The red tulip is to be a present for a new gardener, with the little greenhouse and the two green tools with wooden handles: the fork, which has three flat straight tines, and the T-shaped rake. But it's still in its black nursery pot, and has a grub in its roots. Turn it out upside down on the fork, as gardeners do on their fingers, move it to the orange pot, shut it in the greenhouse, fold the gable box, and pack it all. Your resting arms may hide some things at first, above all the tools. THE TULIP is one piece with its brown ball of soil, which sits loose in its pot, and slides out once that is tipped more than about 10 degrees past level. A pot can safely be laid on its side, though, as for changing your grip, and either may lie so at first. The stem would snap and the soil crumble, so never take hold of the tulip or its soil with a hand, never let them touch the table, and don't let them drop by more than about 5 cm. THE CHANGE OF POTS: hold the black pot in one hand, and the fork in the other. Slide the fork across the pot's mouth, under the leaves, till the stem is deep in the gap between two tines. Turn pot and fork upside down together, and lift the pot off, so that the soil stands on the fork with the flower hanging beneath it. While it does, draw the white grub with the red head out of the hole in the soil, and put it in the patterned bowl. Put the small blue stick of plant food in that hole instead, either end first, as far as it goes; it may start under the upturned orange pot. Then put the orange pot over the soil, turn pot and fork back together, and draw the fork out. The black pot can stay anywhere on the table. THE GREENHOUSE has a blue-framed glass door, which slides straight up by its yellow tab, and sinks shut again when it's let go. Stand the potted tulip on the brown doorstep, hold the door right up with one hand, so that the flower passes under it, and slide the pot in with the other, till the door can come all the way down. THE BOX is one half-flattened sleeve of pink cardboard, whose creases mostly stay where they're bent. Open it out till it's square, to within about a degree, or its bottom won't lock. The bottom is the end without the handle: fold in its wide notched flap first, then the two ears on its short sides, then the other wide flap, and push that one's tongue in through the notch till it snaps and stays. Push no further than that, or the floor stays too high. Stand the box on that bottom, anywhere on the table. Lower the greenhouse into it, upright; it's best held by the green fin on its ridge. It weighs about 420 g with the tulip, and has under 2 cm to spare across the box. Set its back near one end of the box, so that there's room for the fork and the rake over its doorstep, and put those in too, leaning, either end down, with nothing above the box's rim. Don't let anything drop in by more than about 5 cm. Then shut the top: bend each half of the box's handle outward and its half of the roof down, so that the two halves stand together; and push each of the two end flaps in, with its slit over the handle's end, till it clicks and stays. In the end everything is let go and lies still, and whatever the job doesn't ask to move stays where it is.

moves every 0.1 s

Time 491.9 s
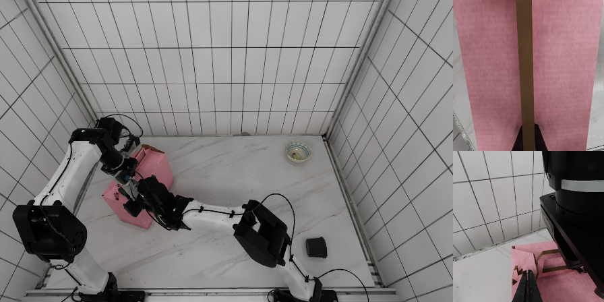C549 R411668355412522543544502590000 L413676375507597523596500471006

R497510482499496497500
R497508474499495497500
R506502474500495498500
R515494477500495500500
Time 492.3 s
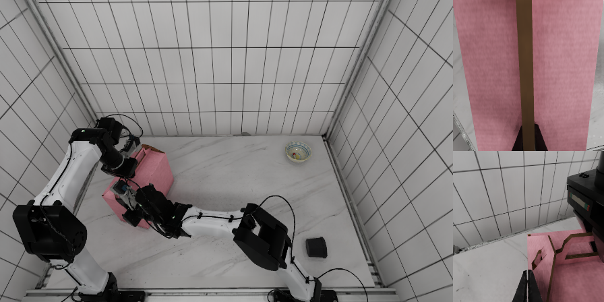C549 R411672347412527539541502591000 L413676375507597523596500471006

R522488489501497501500
R522484498502499503500
R519486503502500503500
R516492504
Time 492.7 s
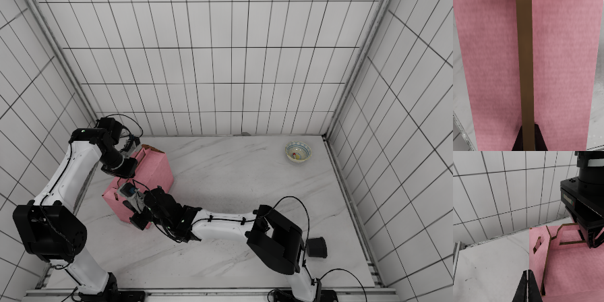C549 R418669344411525539540502591000 L413676375507597523596500471006

R513496505
R509497505
R508497503
R508496501
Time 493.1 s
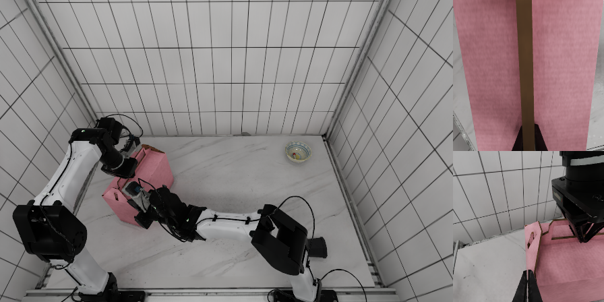C549 R421669345412525540541502591000 L413676375507597523596500471006

R509496500
R508494501
R505494500502499500500
R502496499
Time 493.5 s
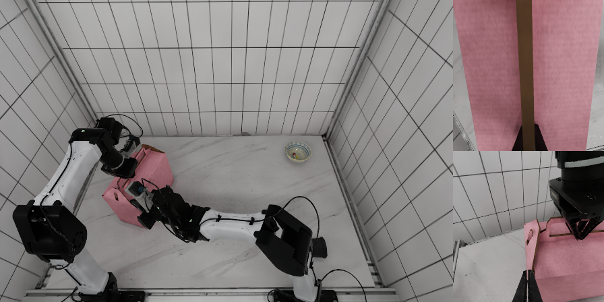C549 R423668345412525540541502591000 L413676375507597523596500471006

R501498499
hold
R501499503
R501499502
